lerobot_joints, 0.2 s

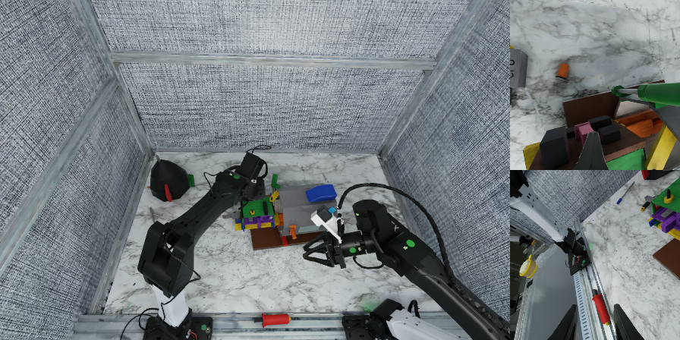R joints 30 56 52 -40 -52 2, 149 -64 253, -1 90 -44, 77 -28 -57, 35. L joints -30 103 88 -43 0 -31, 395 70 168, 46 -27 -85, -7 -96 27, 0. Camera -92 98 900, 63 -3 -78, -1 -100 3
{"right_j1.pos": 30.1, "right_j2.pos": 55.8, "right_j3.pos": 51.5, "right_j4.pos": -39.9, "right_j5.pos": -51.6, "right_j6.pos": 2.3, "right_grip.pos": 38, "left_j1.pos": -30.1, "left_j2.pos": 103.0, "left_j3.pos": 88.2, "left_j4.pos": -43.4, "left_j5.pos": -0.4, "left_j6.pos": -30.7, "left_grip.pos": 0}

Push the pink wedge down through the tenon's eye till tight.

{"right_j1.pos": 30.1, "right_j2.pos": 55.8, "right_j3.pos": 51.5, "right_j4.pos": -39.9, "right_j5.pos": -51.6, "right_j6.pos": 2.3, "right_grip.pos": 38, "left_j1.pos": -30.4, "left_j2.pos": 104.0, "left_j3.pos": 88.3, "left_j4.pos": -47.8, "left_j5.pos": -0.2, "left_j6.pos": -31.0, "left_grip.pos": 0}
